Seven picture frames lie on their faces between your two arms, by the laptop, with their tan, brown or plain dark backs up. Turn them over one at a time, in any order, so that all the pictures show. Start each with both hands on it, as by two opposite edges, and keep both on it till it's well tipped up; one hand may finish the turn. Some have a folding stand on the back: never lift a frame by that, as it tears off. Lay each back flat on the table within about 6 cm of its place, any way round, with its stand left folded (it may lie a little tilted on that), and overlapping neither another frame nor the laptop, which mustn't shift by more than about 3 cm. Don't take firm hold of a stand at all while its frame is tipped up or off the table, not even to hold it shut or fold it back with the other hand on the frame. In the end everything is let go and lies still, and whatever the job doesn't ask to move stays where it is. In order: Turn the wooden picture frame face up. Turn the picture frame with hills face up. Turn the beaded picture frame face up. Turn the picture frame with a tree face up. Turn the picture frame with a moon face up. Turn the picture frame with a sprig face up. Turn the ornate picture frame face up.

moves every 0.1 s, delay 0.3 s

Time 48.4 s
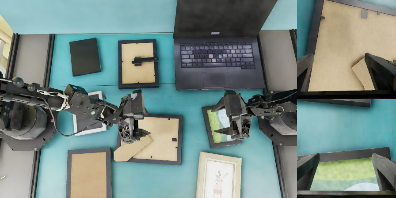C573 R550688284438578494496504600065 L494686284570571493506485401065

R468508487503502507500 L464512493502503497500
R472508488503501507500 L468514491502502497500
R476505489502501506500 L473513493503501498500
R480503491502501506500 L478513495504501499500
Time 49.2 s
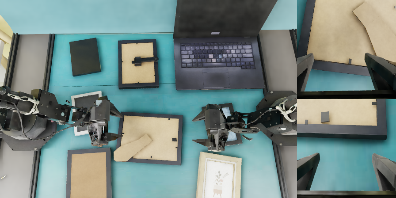C573 R535696279431572502505501600065 L474692283573568495504489401065

R490495494500499504500 L490509498504501501500
R490495494500499504500 L490509500504501501500
R490495494501499504500 L490508499504502501500
R490495494501499504500 L490508499504502501500
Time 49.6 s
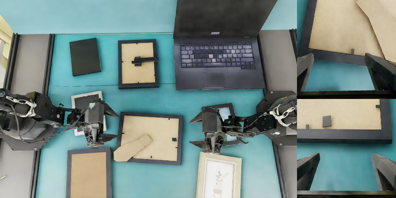C573 R533697277430571504507501600065 L470693283574567499505493400065

R491495494500499504500 L491508499504502502500
R492493495500499504500 L493507498503502501500
R493492495500499503500 L495505497
R493492496500499503500 L496504497
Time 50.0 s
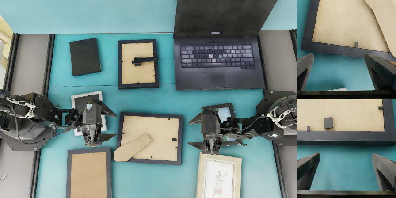C573 R532699277429571505507500600065 L468695284574567501505496400065

R494492496500498503500 L496504497502502501500
R494493496500498503500 L497504497501503501500
R495494497 L497503497
R496494498 L498502499
